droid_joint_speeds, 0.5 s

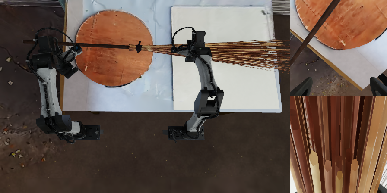R joints 0 110 89 -46 4 -89, 458 -307 114, 40 -7 -92, 92 -1 40, 71. L joints 10 93 97 -79 13 59, 334 322 228, 28 -17 -94, -76 -64 -11, 94. Camera 8 18 1278, 16 -6 -99, 0 -100 6

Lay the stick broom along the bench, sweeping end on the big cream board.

[-0.33, 0.07, 0.10, -0.01, -0.15, -0.34, 0.67, 0.00, 0.00, 0.00, 0.00, 0.00, 0.00, 0.00]
